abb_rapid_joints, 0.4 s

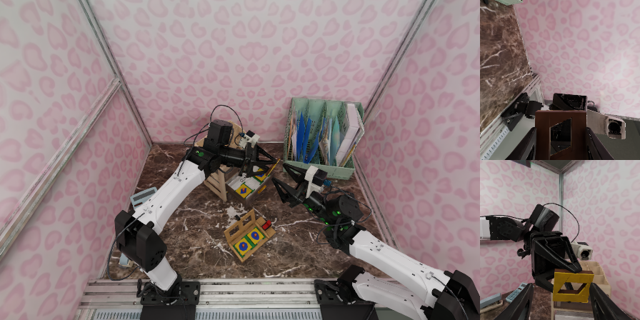R joints 37 58 32 46 -15 5, 253 -65 376, 58 75 33, 79 -61 -1, 63. L joints -30 95 95 -30 61 -59, 293 -33 367, -8 -97 -24, -8 -24 97, 49. Camera -117 55 887, 64 1 -77, 0 -100 -1
T_ROB_R: MoveAbsJ [37.2,57.8,31.8,45.6,-14.7,5.1], vmax, fine, tool0;
T_ROB_R: g_MoveTo 63.3;
T_ROB_L: MoveAbsJ [-29.7,95.4,94.8,-30.1,61.4,-58.8], vmax, fine, tool0;
T_ROB_L: g_MoveTo 49.1;

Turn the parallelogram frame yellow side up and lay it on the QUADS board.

T_ROB_R: g_MoveTo 64.0;
T_ROB_L: MoveAbsJ [-29.9,93.2,93.7,-26.8,63.7,-60.5], vmax, fine, tool0;
T_ROB_L: g_MoveTo 38.2;
